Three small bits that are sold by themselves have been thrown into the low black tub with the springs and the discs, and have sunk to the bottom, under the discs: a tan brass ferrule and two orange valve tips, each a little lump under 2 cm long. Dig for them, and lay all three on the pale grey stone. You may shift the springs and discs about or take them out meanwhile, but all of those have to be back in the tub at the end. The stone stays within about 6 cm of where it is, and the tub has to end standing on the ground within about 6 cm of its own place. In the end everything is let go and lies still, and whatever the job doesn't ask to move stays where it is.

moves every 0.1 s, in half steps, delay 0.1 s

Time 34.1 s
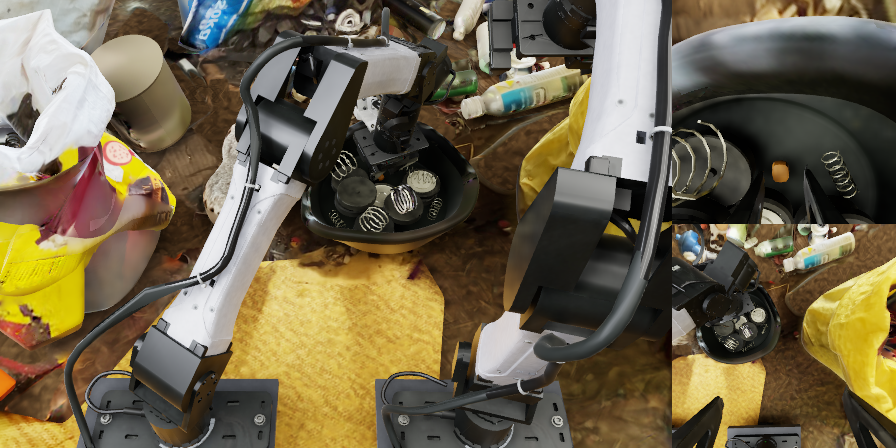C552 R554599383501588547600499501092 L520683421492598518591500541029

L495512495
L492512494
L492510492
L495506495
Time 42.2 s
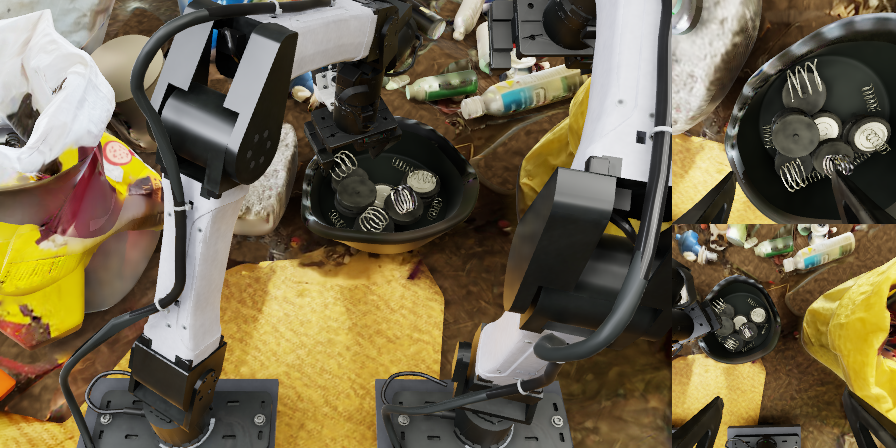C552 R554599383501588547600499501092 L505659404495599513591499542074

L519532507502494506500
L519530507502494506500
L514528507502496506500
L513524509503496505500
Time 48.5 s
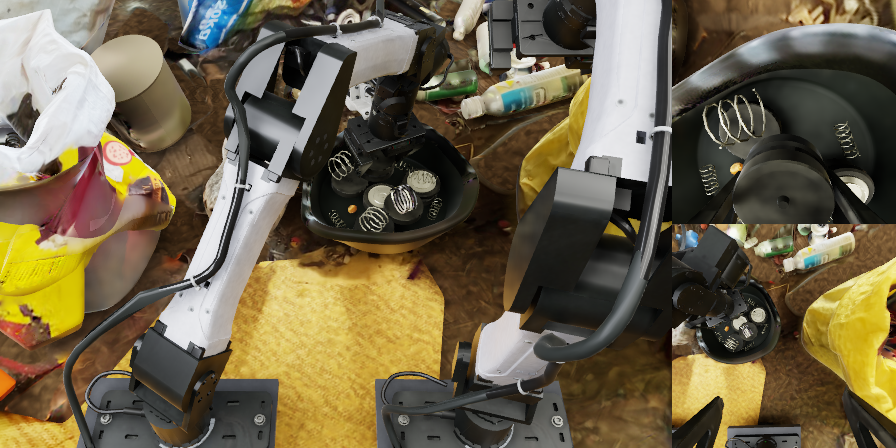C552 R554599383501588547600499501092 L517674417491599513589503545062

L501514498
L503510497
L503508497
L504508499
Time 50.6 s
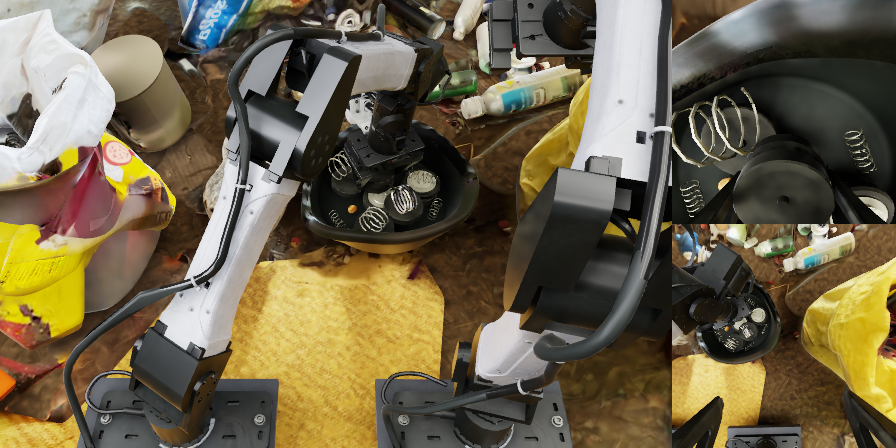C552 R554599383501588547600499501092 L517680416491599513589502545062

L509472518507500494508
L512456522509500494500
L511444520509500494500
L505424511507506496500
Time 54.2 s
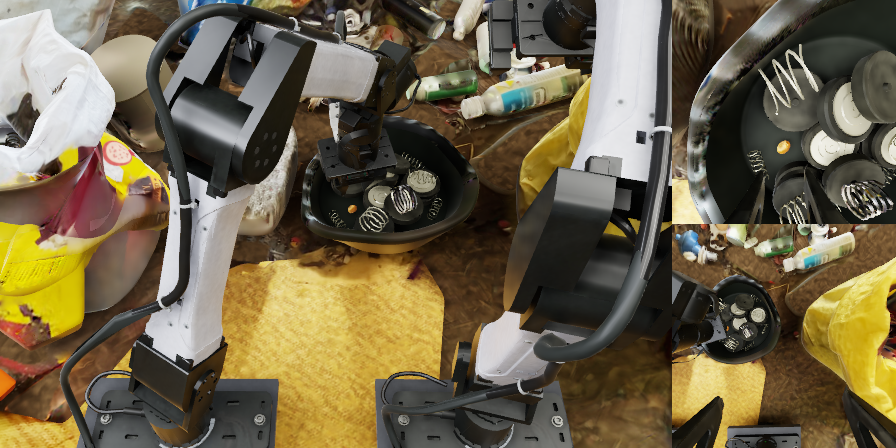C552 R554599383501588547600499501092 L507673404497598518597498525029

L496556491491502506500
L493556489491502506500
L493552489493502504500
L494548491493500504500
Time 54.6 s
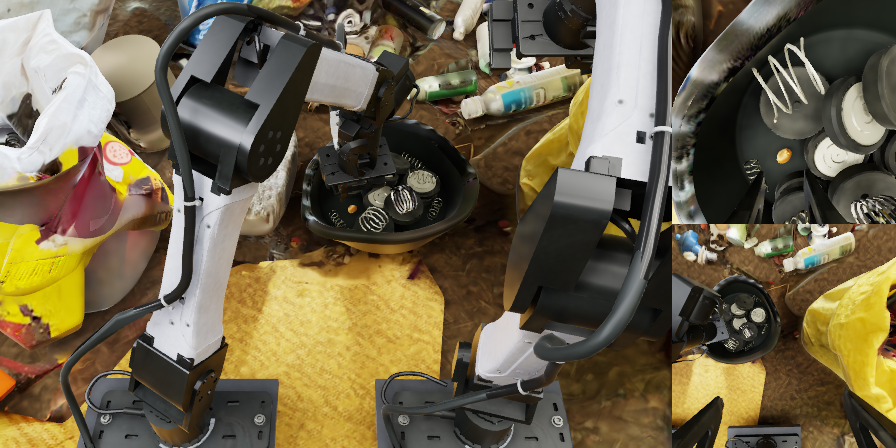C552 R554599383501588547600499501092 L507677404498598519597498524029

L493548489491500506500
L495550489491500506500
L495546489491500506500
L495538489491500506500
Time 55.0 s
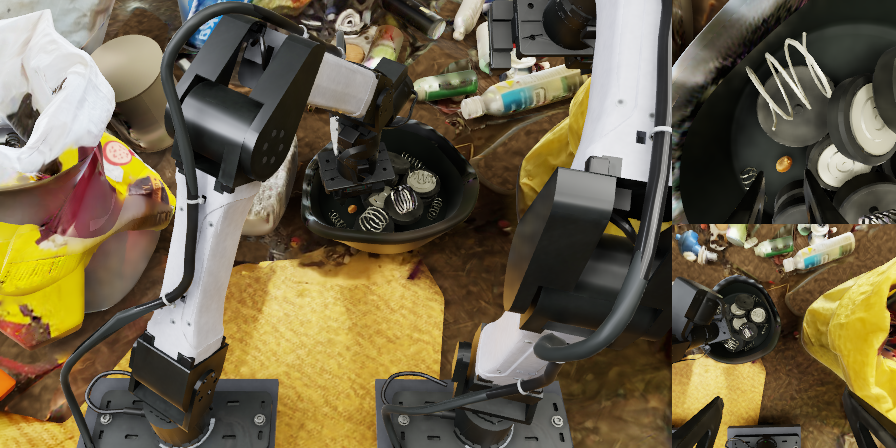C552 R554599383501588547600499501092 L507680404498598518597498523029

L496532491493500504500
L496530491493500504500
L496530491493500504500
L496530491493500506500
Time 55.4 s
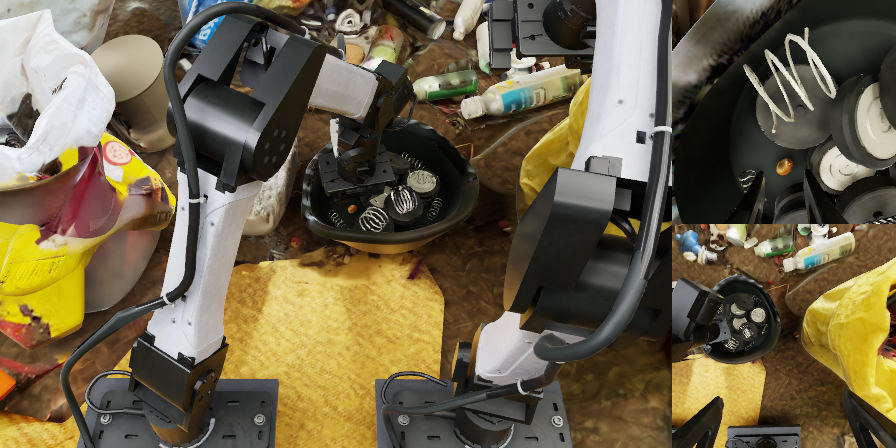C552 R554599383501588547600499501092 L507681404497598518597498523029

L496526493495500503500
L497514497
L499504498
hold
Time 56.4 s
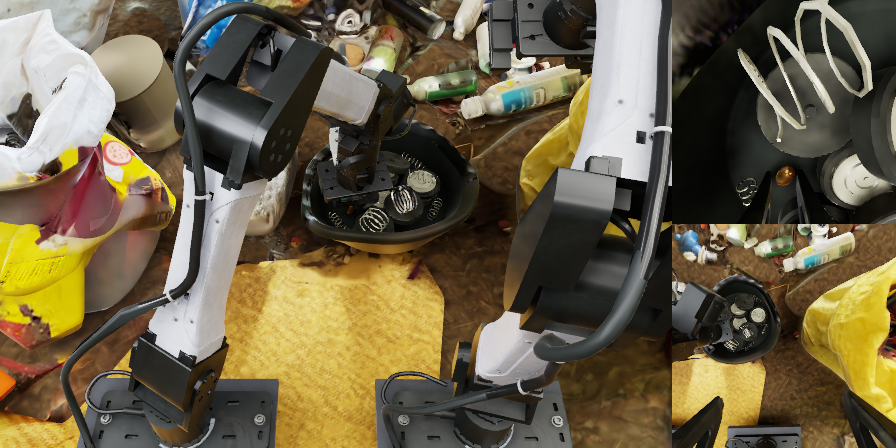C552 R554599383501588547600499501092 L506684403496599515597501523016

L500500500500500500495
L500500500500500500495
L500500500500500500495
L507486511504500499504
L514470523509500496500
L518446530513500493500
L523422539514500492500
L522392538514500492500
L521368534516500492500
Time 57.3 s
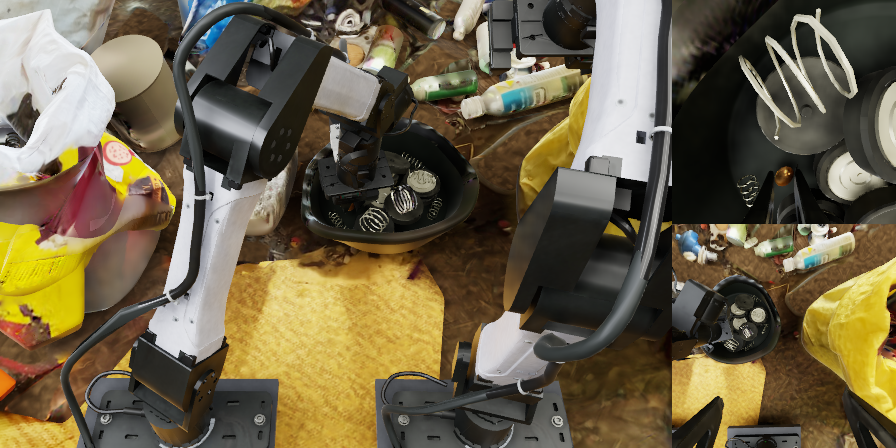C552 R554599383501588547600499501092 L507682404495599515597501523014

L505352536520500490500
L489344538522500490500
L458376528517500493500
L436408517512500497500
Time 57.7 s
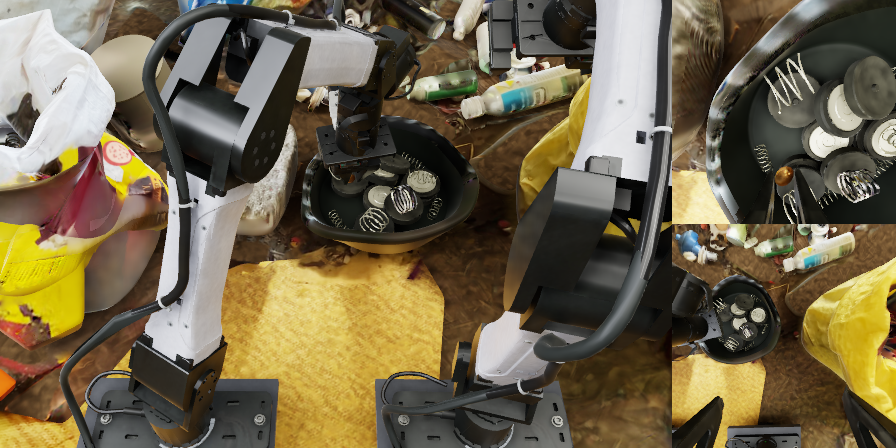C552 R554599383501588547600499501092 L505666405497598517597499524014

L424434504504502501500
L438454494
L435468488499504502500
L429476488
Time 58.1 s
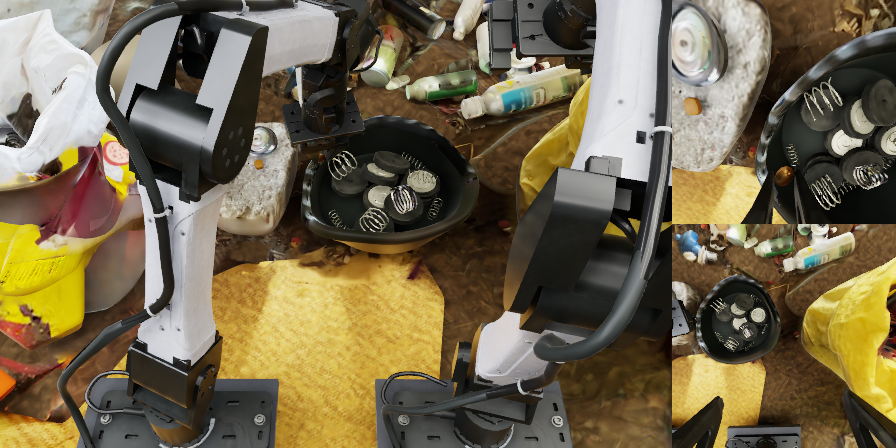C552 R554599383501588547600499501092 L494659406495598518597500525014

L416476489500504500500
L445474494502506499500
L449478501506506498500
L447486502508506498500
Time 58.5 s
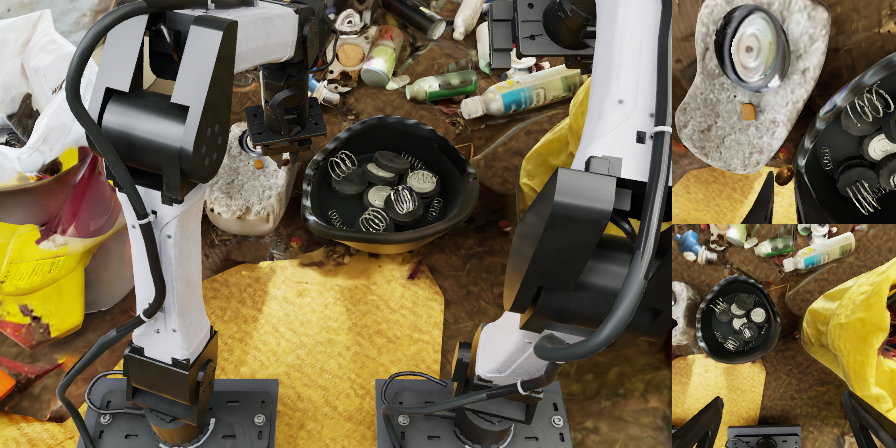C552 R554599383501588547600499501092 L482660405494599514597503526014

L441490503508506498500
L452484505508504498500
L474492505508506498500
L489498505508506498500
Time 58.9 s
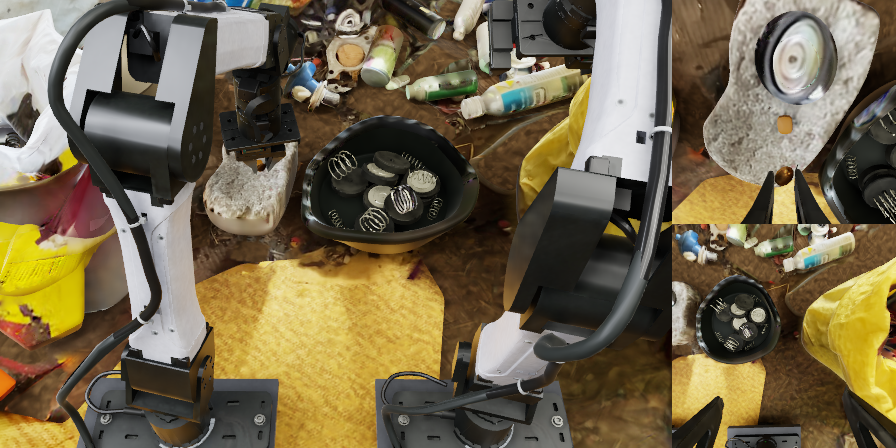C552 R554599383501588547600499501092 L473662405493599515597503525014

L492500502507504496500
L492500502505502497500
L492498502505502497500
L495498503506502498500
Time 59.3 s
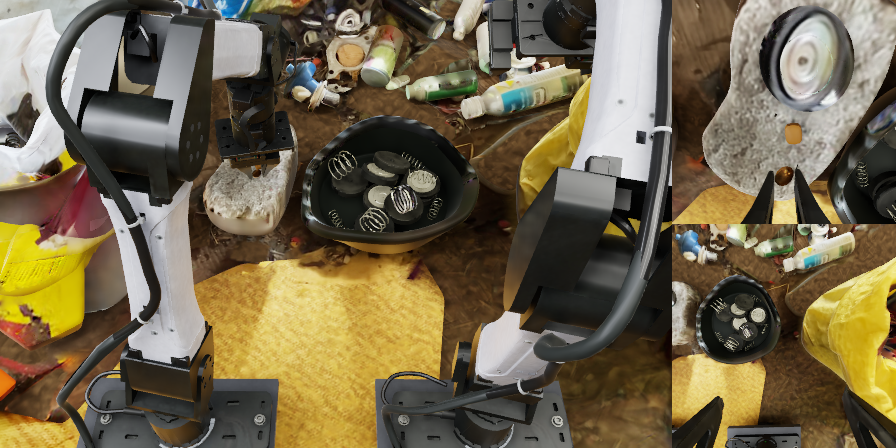C552 R554599383501588547600499501092 L471666405494599516597502524014

L497498503
L497500503
L495500503
L496496501
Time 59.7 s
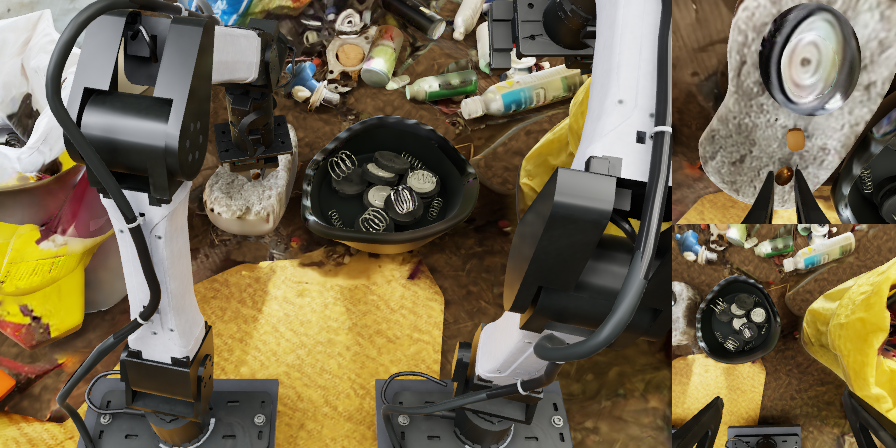C552 R554599383501588547600499501092 L471667405494598517597502523014

L499494502
L499492502
L499492504
L501492502
L501492502
L499492502
L499492502
L501492502
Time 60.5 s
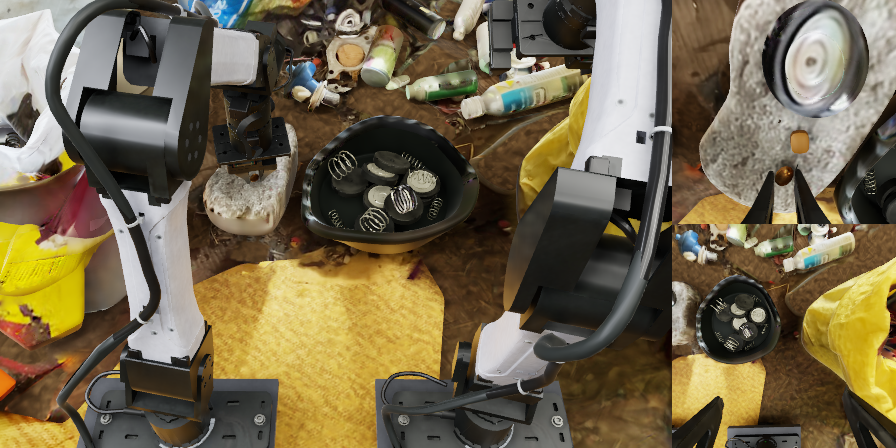C552 R554599383501588547600499501092 L470668405494598517597502523014

L503492503
L502492501
L501492502
L501492502
L501494502
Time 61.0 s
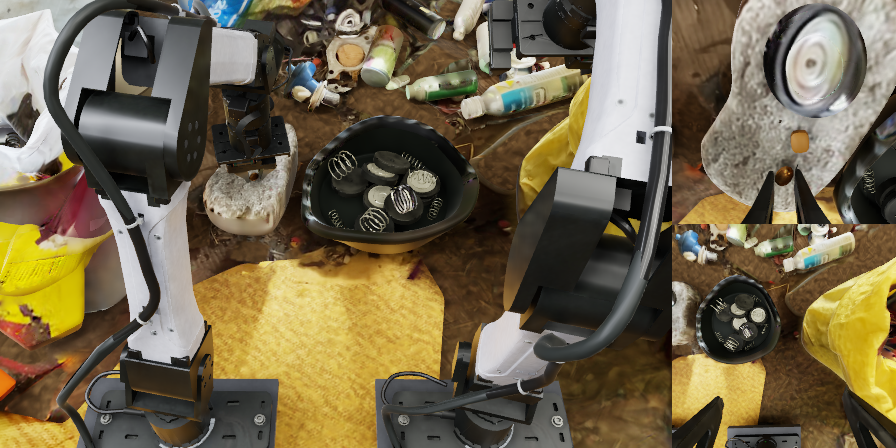C552 R554599383501588547600499501092 L470667405494598518597501523014

hold
hold
hold
L508488508504500499540
L515478517508500498540
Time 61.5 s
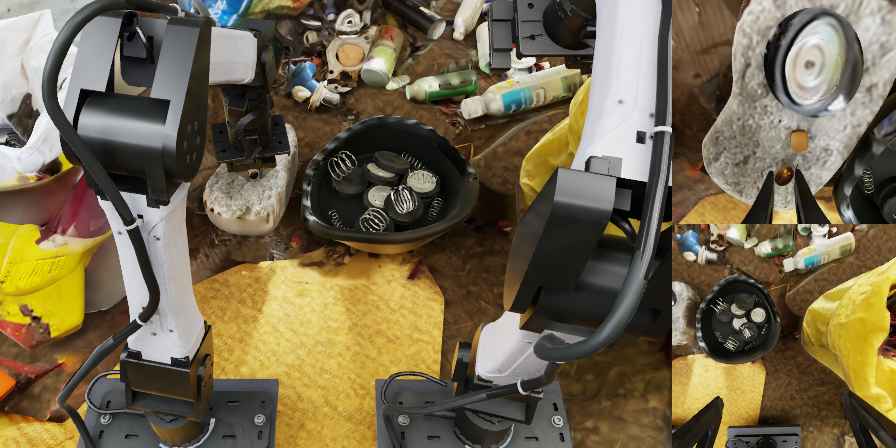C552 R554599383501588547600499501092 L470667405494598518597501523023

L527460524512502497540
L536444528514504496521
L557436518508512498510
L569436504499516498500
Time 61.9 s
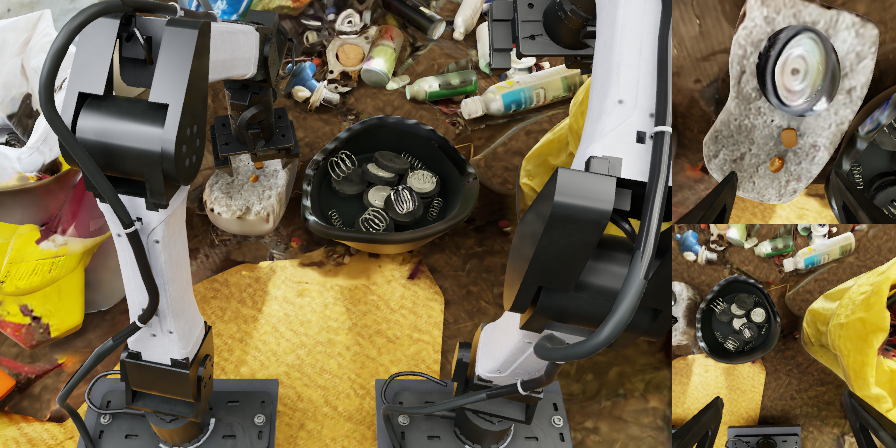C552 R554599383501588547600499501092 L472663406495598521598500521072

L582452497496520499500
L590468497494522500500
L576484496494518500500
L578500498492516500500
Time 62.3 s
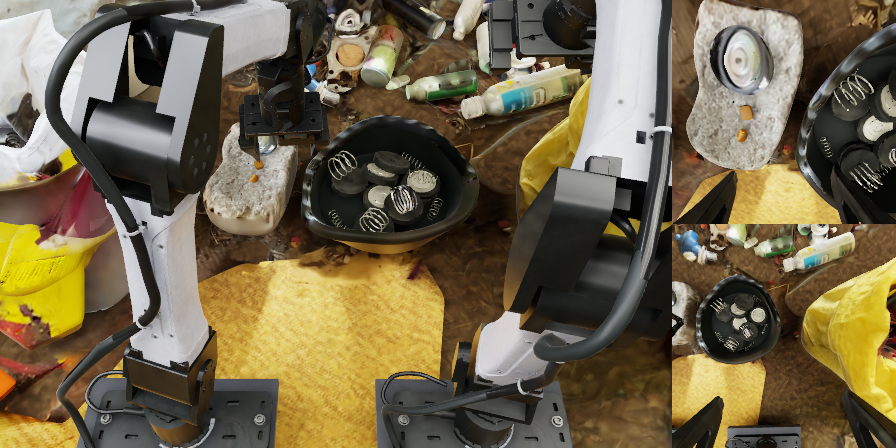C552 R554599383501588547600499501092 L484655404498598519600501509073

L581510495490518503500
L586512496490518503500
L590510495492518502500
L591510499492518500500
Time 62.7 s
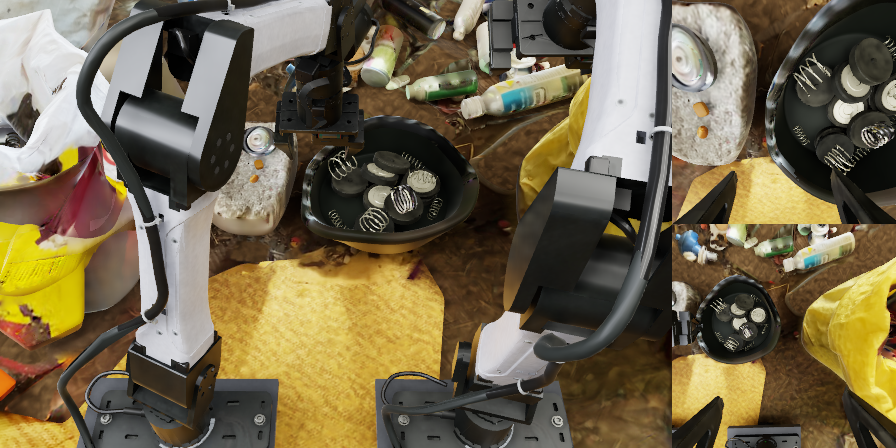C552 R554599383501588547600499501092 L496654403499599515600502497073

L591510499494518500500
L593512498492518500500
L590514497492518502500
L586516498494518502500
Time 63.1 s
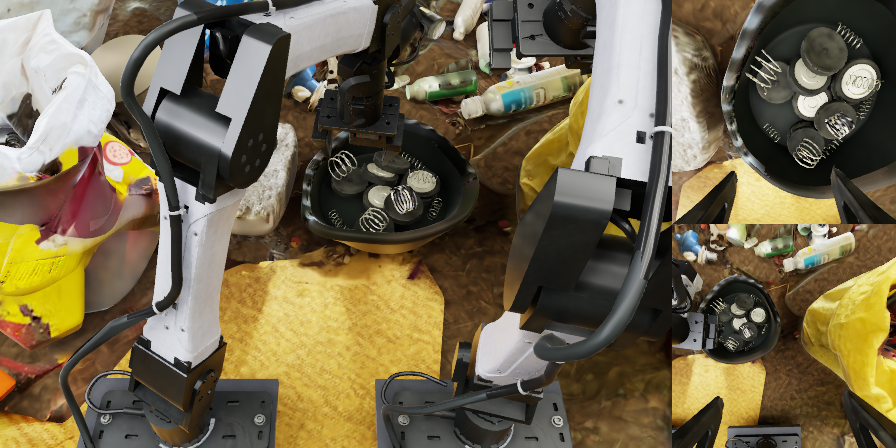C552 R554599383501588547600499501092 L510654402500599512599501485073

L565516497494514502500
L549526497494512502500
L539532500494512502500
L537538498494512502500
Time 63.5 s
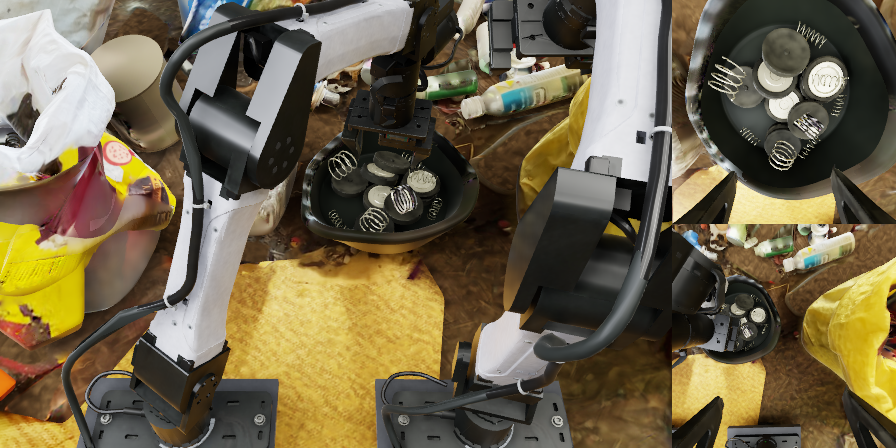C552 R554599383501588547600499501092 L519655402501599510598501478073

L537536498494512502500
L533530501496510501500
L532526504498510501500
L530526504498508501500
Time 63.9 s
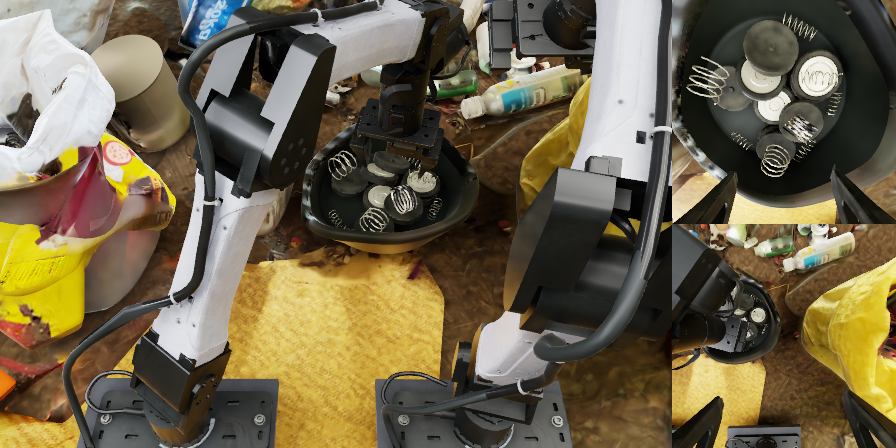C552 R554599383501588547600499501092 L522658401501600508596501474073

L532526502498508501500
L532528502498508501500
L527524501498508501500
L523520502
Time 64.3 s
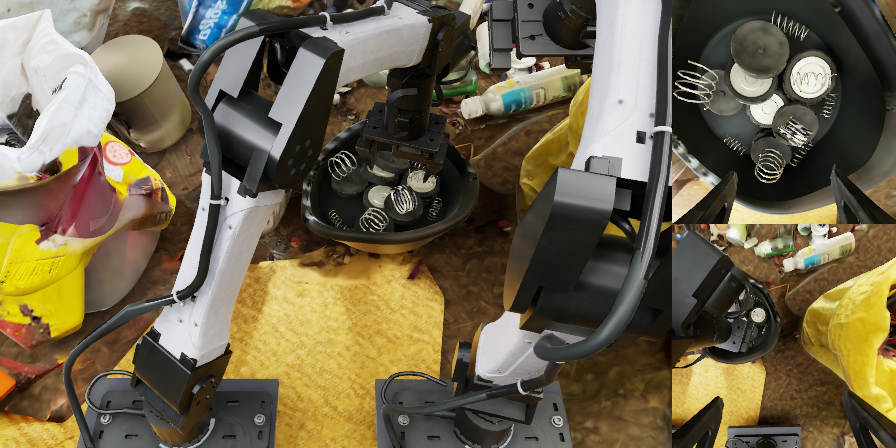C552 R554599383501588547600499501092 L524660401501600507596501471073

L520516505
L520516505
L518516504
L517518502
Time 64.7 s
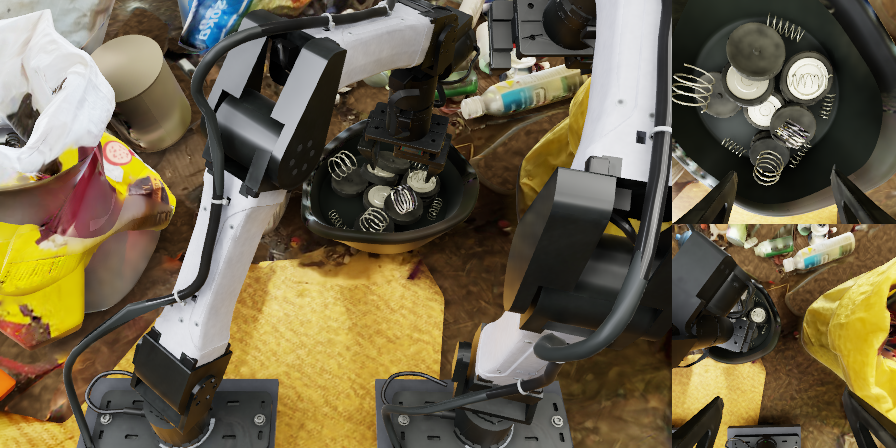C552 R554599383501588547600499501092 L525660401501600508595501470073

L512514499
L508508500
L505500503
hold
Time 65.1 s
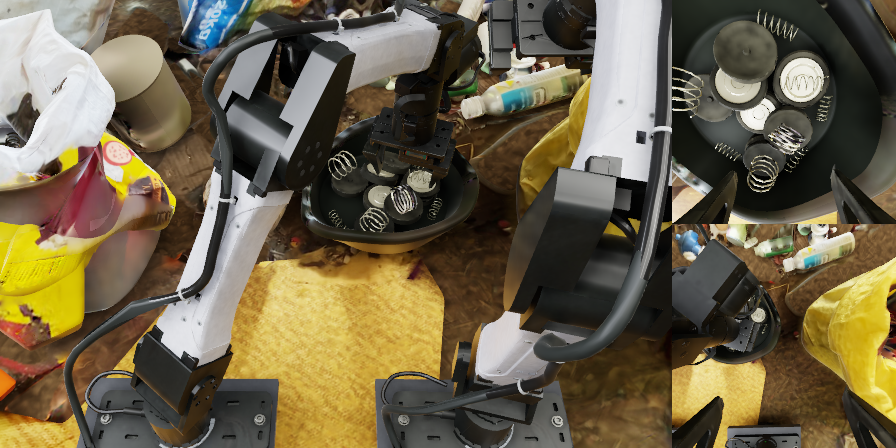C552 R554599383501588547600499501092 L526663401501600506595501469073

hold
hold
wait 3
L499530496
L498554494
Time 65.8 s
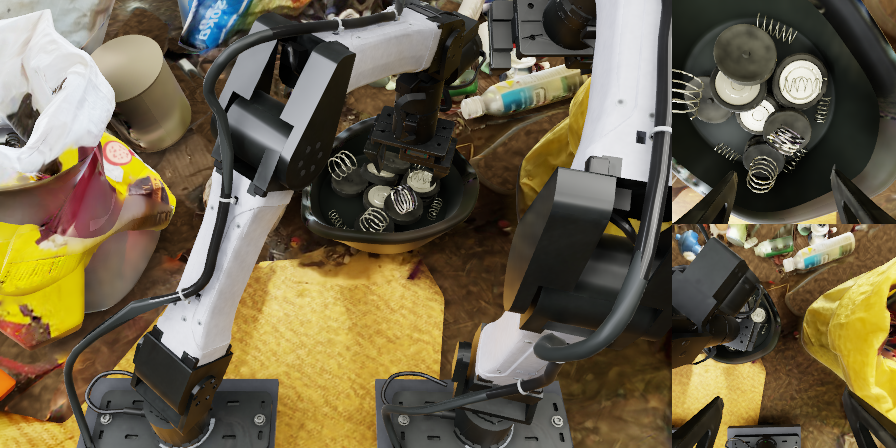C552 R554599383501588547600499501092 L527662402502600508595501469073

L489572482
L483560474491500506500
L484552477491498506500
L487546481493498504500
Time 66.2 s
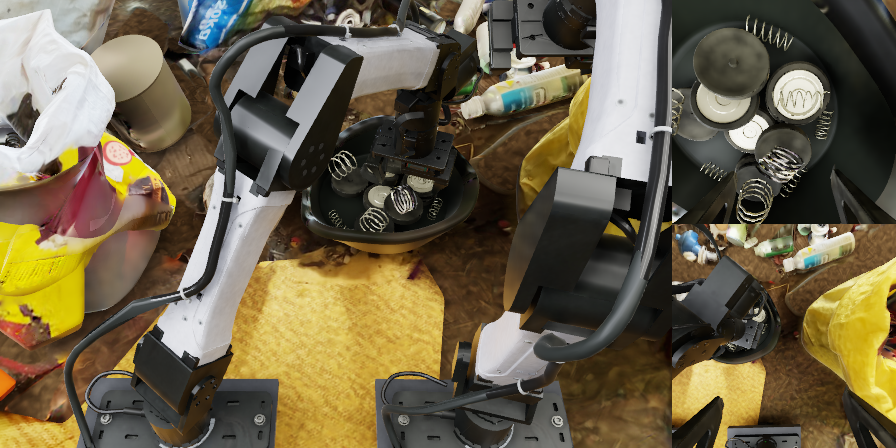C552 R554599383501588547600499501092 L528670402503599510595500468073

L487548483493498504500
L484548479493500506500
L484542479493500506500
L484536479493500506500
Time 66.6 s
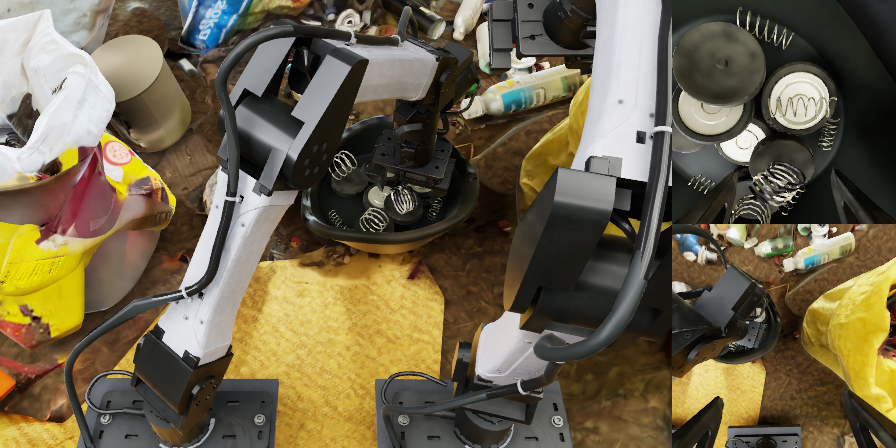C552 R554599383501588547600499501092 L528674402504599510595499468073

L485532481493498506500
L488534485493498506500
L488534487493500506500
L488530487495500505500
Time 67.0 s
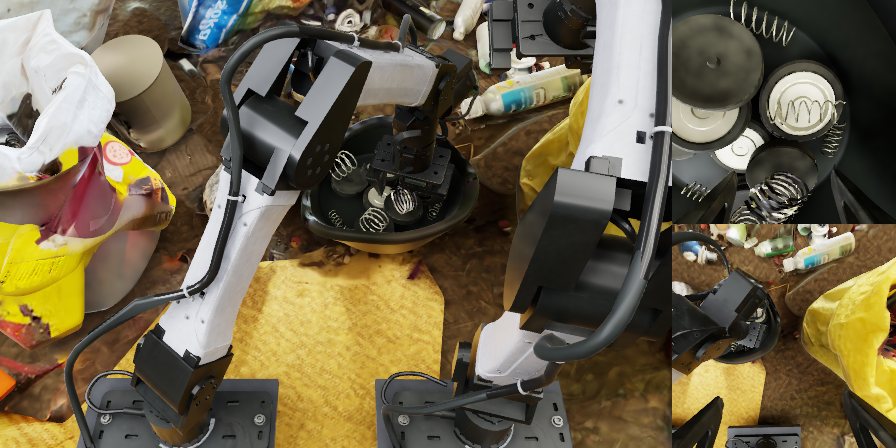C552 R554599383501588547600499501092 L528677402503600509595500468073

L490520486495500503500
L488514487495498503500
L488514485495498505500
L488514485495498505500
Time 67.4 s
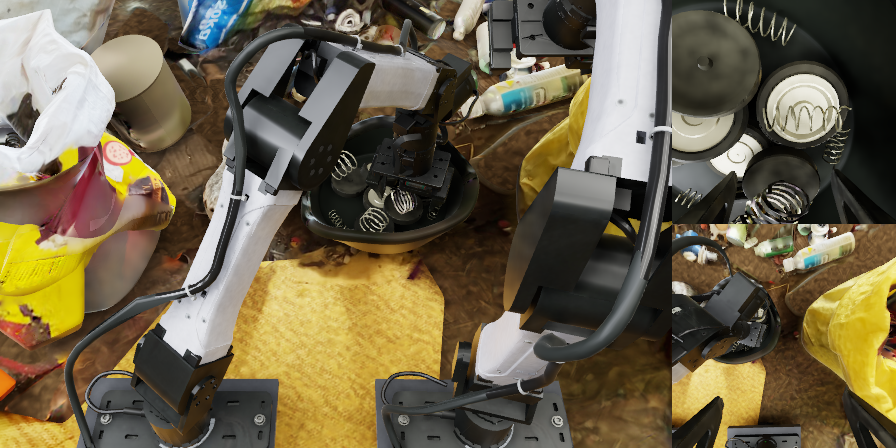C552 R554599383501588547600499501092 L529679403503600509595500468073

L488514485495500505500
L488514485495498503500
L491510488
L495506495
hold
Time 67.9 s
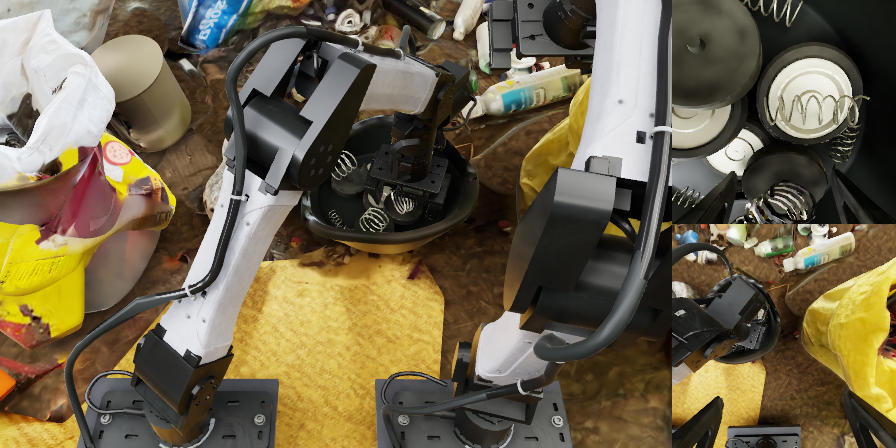C552 R554599383501588547600499501092 L527680401502600507595500468073

hold
hold
L498500501500500500483
L498500501500500500483
L500500500500500500491
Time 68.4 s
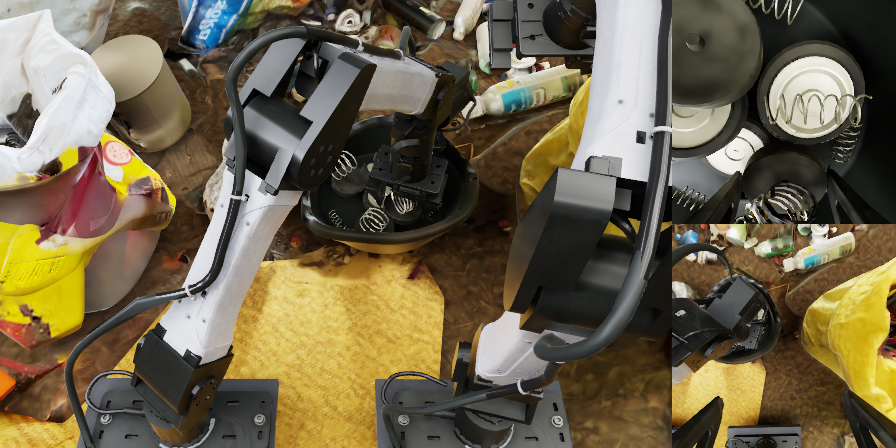C552 R554599383501588547600499501092 L527681401502600507595501468063

L500500500500500500495
L498500501500500500495
L500500500500500500495
L506484509505500497505
L513468517509500494500
L519444524510500491500
L525420531514498490500
L506398531514494490500
L485386531512490491500
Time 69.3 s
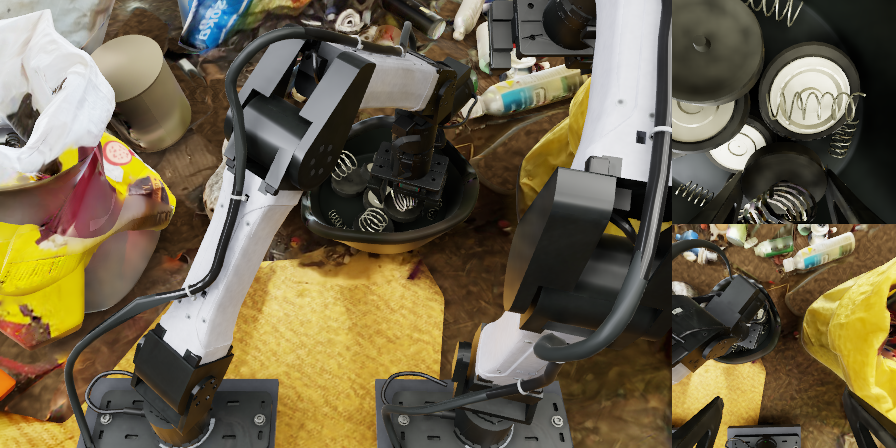C552 R554599383501588547600499501092 L527678401501600506595501469061

L457398526509488494500
L440416532509486494500
L425438528505486497500
L442456515504490499500
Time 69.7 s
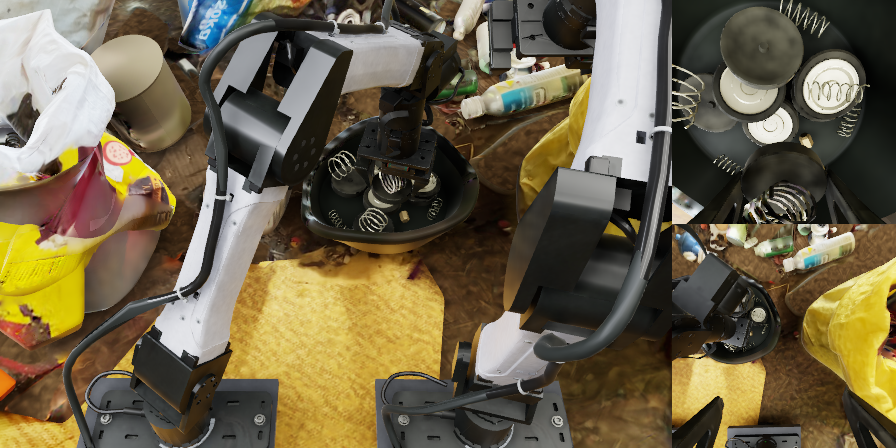C552 R554599383501588547600499501092 L520670403501600506597501475061

L451486511504492499500
L458502513505494497500
L458506515507494496500
L469492516507494496500
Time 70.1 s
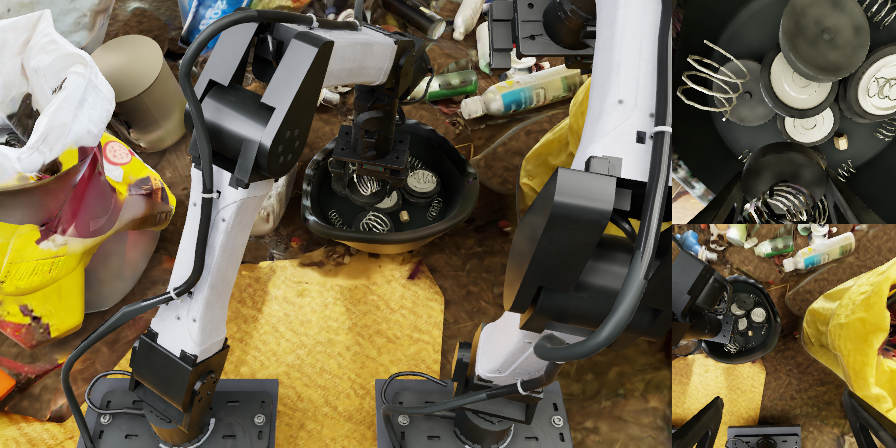C552 R554599383501588547600499501092 L512673403499600503598502481061

L486488516509498496500
L498490517511500495500
L499494513509500496500
L497494511507500496500
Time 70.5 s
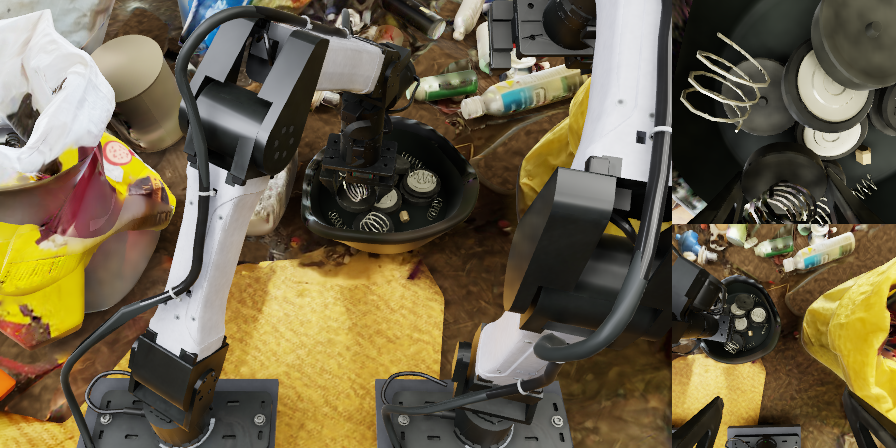C552 R554599383501588547600499501092 L509677403499600504599502484061

L499494513507498496500
L499496513505498497500
L497500511
L497506511
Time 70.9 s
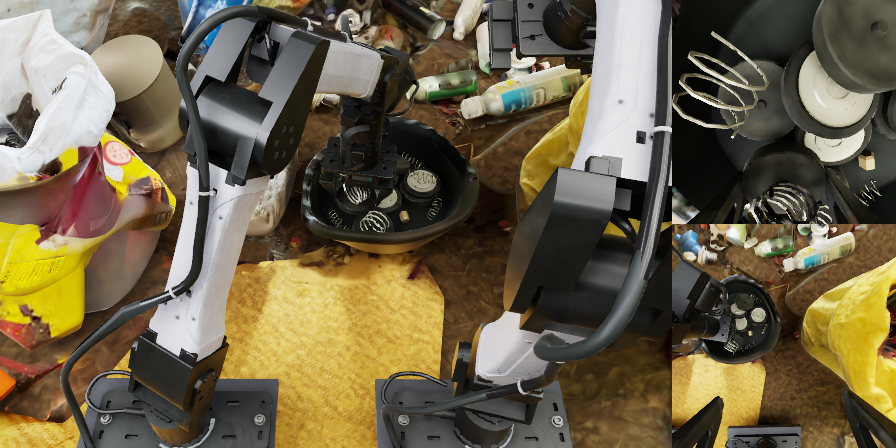C552 R554599383501588547600499501092 L509678403499600505599501484061

L496508509
L496506507
L496506507
L498504507
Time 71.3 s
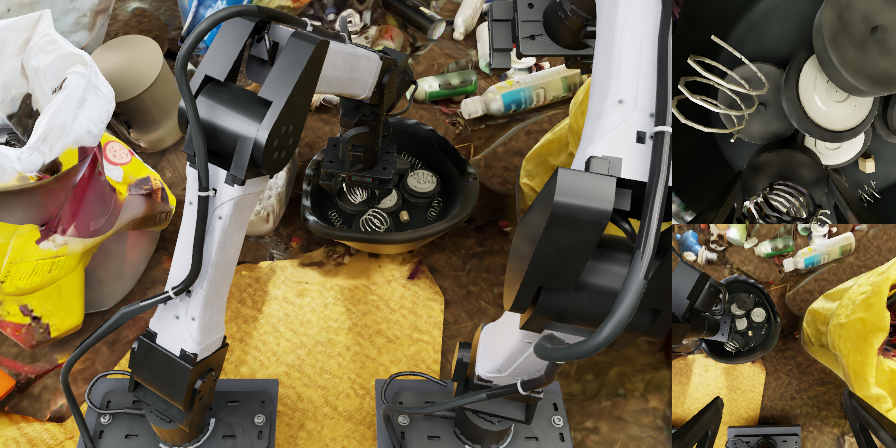C552 R554599383501588547600499501092 L509679404500600506599501484061

L496504507
L496504507
L498504507
L497504505
L497504503
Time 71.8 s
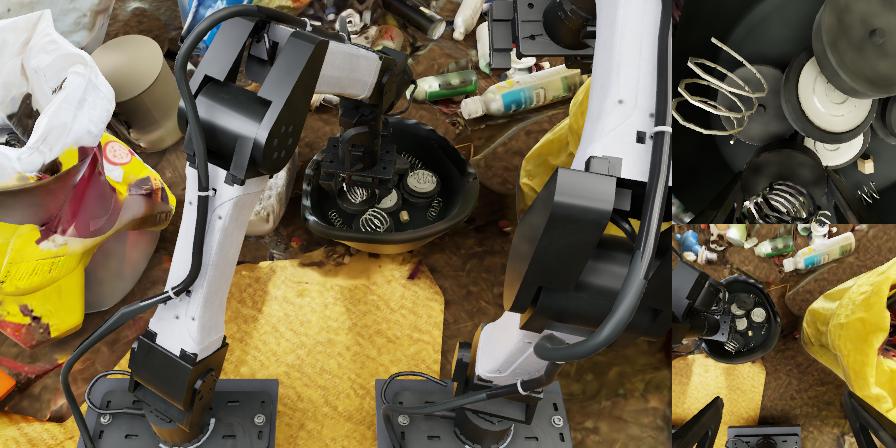C552 R554599383501588547600499501092 L509679404501600506599500484061

L497504503
L497504503
L497504503
L497504503
L497504503
L497504503
L497504503
L497504503
L501492510506498498514
L505480519510498497509
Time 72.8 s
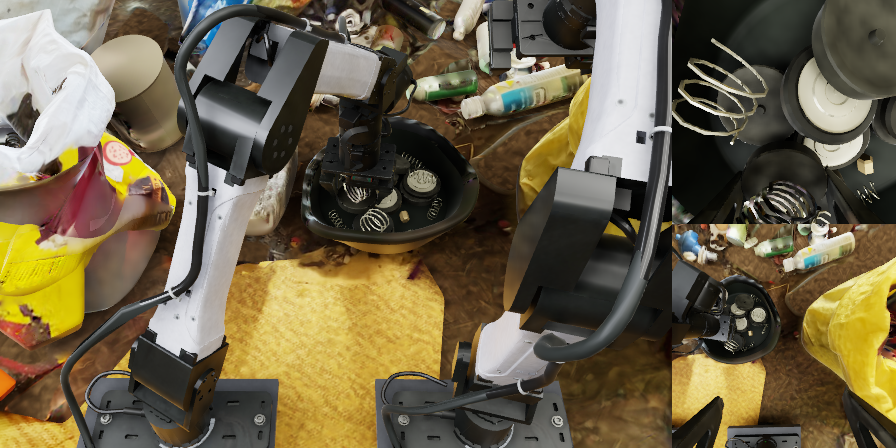C552 R554599383501588547600499501092 L509679404502600507599500484063

L508454523509498496500
L512432528513496494500
L516404529511482493500
L520380528511470493500
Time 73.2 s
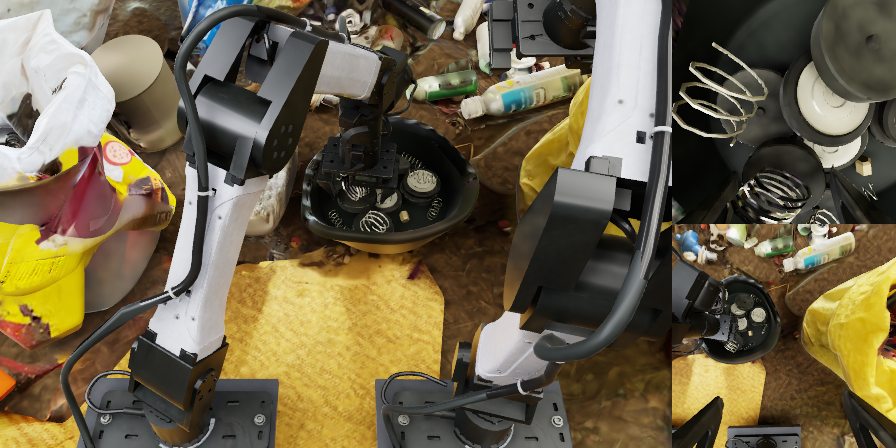C552 R554599383501588547600499501092 L509678405501600506599500486070

L543382513509458494500
L561396496505452495500
L555422498507464494500
L559450495505466497500
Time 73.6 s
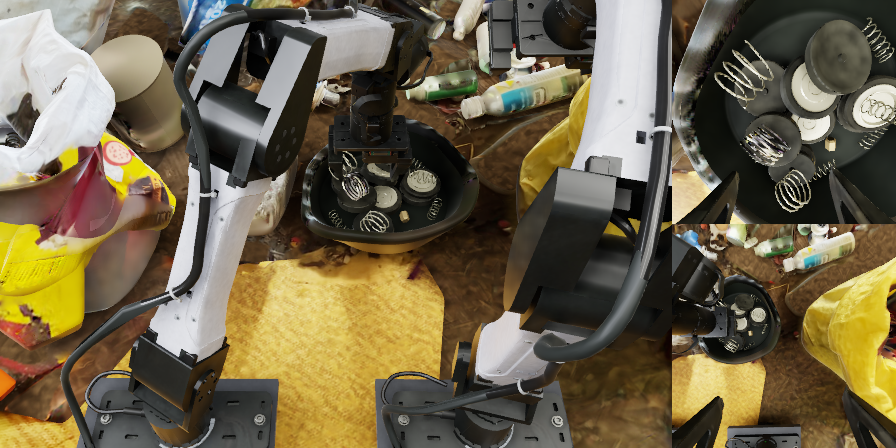C552 R554599383501588547600499501092 L514666404500600504600500504070

L551470489500466500500
L552480486499466502500
L543484491501474502500
L532490498504478499500
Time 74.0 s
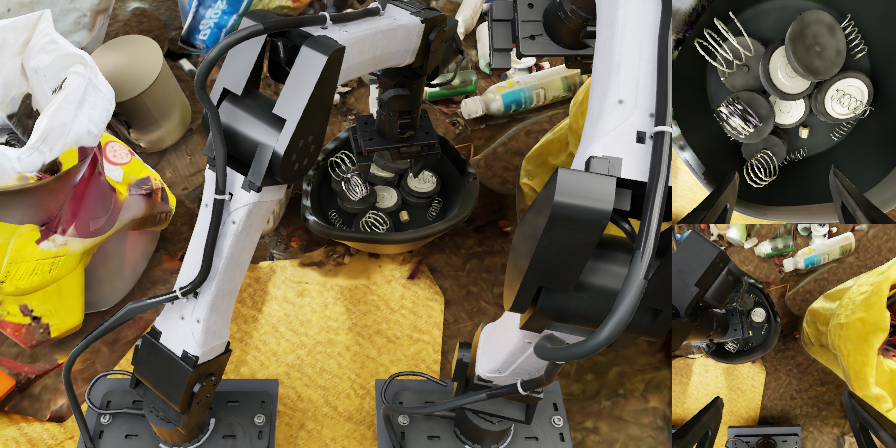C552 R554599383501588547600499501092 L521664401499600502598501519070

L526494504504480499500
L523496502504482499500
L525498502504484499500
L525494502504486499500
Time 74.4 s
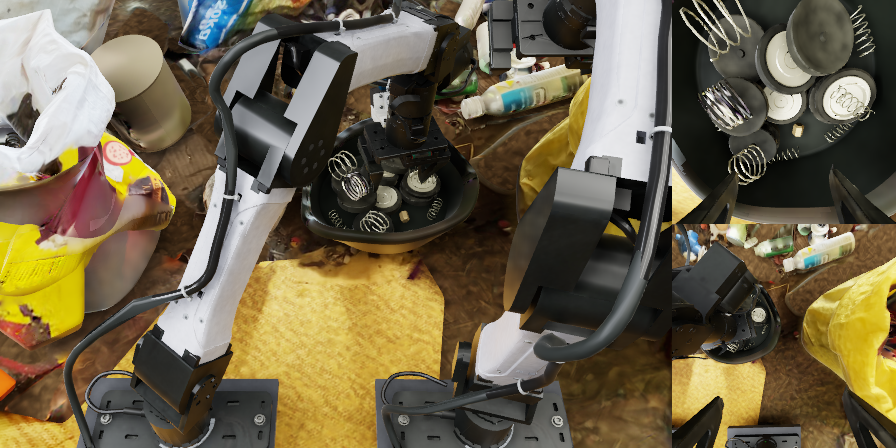C552 R554599383501588547600499501092 L524666399497600500596503529070

L526494505506488498500
L526494505505488497500
L527492507505490497500
L521488509505494497500
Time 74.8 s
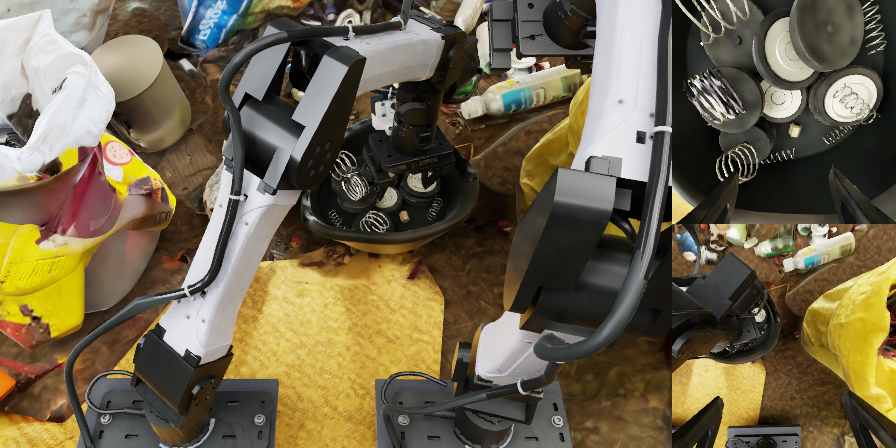C552 R554599383501588547600499501092 L525668398497600499594504535070

L519486509505496497500
L517482510505498497500
L517482510505500497500
L517482510505500497500
